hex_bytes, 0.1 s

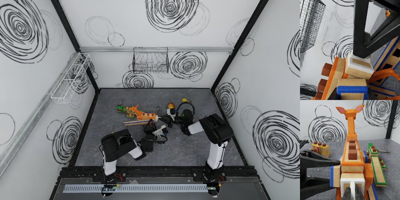R 76 747 452, -99 2 14, 14 0 99, 5. L 21 756 425, 14 2 99, 40 92 -7, 32. Camera 886, 0 77 64, 100 -1 0

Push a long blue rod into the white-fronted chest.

7DB7FF7F87F4812800FFF7FC81A7FF7FA80080BCCE
